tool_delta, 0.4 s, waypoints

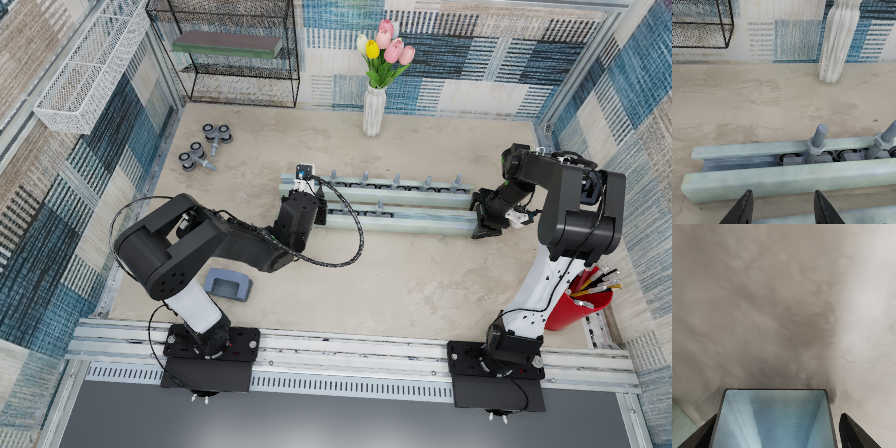R 373 857 509, -25 97 0, -6 -1 -100, 68. L -43 756 542, 18 31 93, 98 -4 -17, 35. Camera 877, 1 86 51, 100 -2 0

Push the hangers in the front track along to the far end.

R488500458500501501505 L509494466500479488502
